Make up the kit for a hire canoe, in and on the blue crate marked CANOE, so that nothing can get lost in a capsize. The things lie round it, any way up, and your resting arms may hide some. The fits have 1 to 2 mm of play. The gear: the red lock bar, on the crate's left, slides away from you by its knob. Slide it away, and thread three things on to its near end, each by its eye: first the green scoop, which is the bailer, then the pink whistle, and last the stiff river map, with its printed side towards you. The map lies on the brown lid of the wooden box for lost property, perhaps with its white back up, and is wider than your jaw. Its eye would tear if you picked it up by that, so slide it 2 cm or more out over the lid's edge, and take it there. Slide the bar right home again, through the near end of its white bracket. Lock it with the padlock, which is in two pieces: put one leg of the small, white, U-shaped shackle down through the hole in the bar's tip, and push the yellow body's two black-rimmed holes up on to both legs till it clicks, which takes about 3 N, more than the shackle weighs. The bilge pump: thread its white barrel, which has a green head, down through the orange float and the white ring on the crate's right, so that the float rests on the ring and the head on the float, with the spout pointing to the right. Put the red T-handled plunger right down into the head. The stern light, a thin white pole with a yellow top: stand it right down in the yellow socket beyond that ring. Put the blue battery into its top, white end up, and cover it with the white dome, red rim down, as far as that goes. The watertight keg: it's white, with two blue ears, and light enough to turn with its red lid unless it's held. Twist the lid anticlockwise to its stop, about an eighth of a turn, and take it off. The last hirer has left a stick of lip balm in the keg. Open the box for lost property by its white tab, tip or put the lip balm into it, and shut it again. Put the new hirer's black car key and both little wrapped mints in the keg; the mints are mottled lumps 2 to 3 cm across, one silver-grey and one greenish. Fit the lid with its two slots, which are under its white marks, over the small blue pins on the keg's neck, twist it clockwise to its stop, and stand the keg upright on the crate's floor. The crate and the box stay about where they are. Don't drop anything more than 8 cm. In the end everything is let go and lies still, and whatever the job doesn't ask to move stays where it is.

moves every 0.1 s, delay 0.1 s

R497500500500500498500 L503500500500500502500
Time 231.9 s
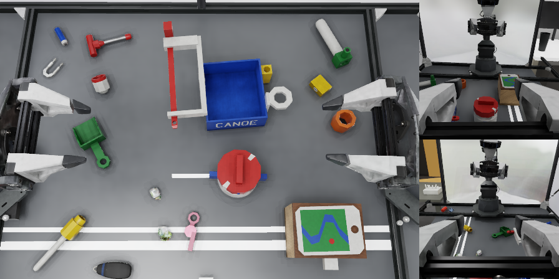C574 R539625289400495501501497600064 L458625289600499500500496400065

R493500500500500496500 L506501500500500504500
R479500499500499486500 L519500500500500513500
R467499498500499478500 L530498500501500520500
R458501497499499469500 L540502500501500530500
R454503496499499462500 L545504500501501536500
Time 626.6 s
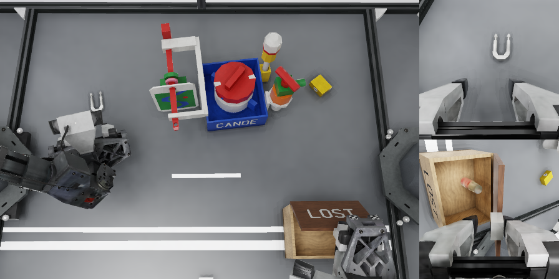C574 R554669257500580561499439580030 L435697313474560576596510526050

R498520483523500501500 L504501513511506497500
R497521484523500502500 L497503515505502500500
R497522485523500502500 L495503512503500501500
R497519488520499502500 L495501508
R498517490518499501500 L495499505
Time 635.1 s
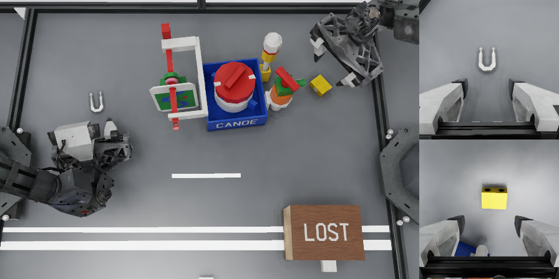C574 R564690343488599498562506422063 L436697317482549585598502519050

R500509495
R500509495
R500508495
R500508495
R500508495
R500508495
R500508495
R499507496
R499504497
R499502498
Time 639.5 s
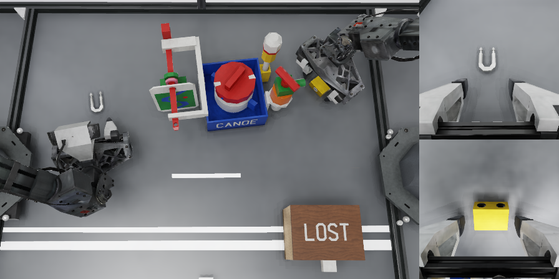C574 R562706341496600498562501421063 L436697317482549585598502519050

R499498501
R499498502
R499498502
R499497502501500501460
R499497502501500501460
R499498502501500501460
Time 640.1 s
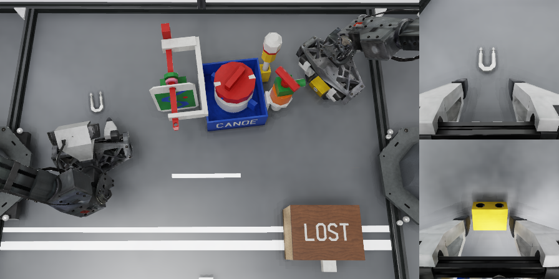C574 R562706341496600498562500421044 L436697317482549585598502519050

R499498501500500500460
R499498501500500500460
R499497502501500501460
R498497502
R499498502
R499498501
R499498501
R499498501
R500498501
R500498501
R500498501
R500498501
R500498501
R500498501
R500498501
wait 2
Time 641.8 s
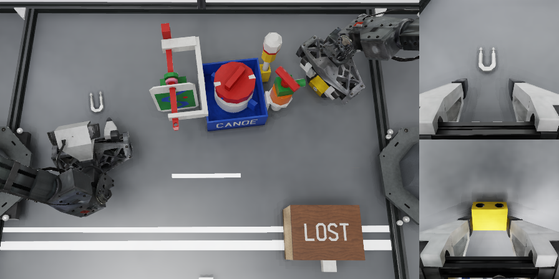C574 R562706341496600498562501422040 L436697317482549585598502519050

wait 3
L499501502
L499502503
L499503505
L498504506
L497505507
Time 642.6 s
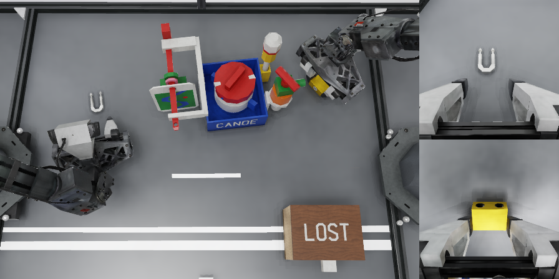C574 R562706341496600498562501422040 L436698318483550585598501519050

L497506507500500500500
L497507507
L497506507
L497506507
L497506507500500500500
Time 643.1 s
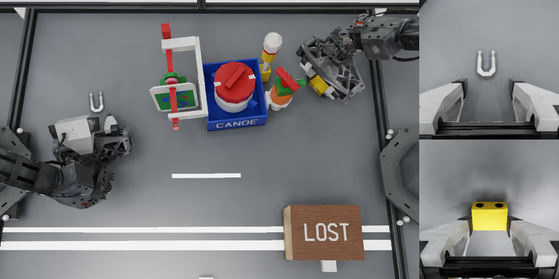C574 R562706341496600498562501422040 L436699321483550585598501519050

L497506507
L497505507
L497506507
L496506507
L496506507
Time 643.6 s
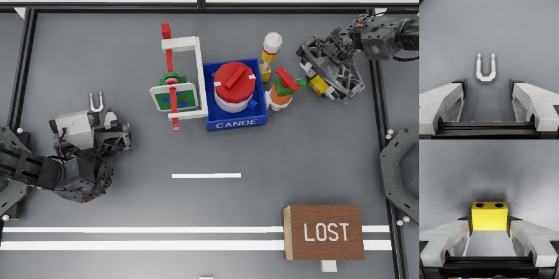C574 R562706341496600498562501422040 L435701324483550585598500519050

L496505508
L497505508
L497506508
L496506507
L496505506
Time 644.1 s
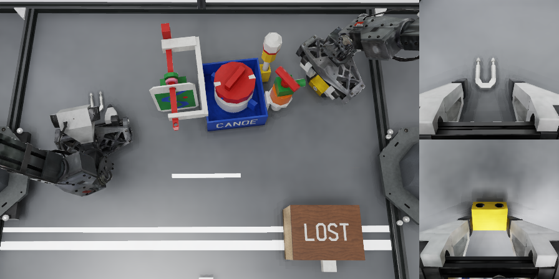C574 R562706341496600498562501422040 L435703327483550585598500519050

L497506504
L497506503
L497506501
L498506501
L498506501
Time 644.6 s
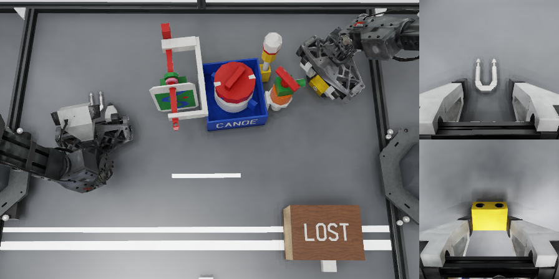C574 R562706341496600498562501422040 L434704329483550585598500519050

L498506501
L500500500500500500500
hold
hold
hold
L500501500500500500460
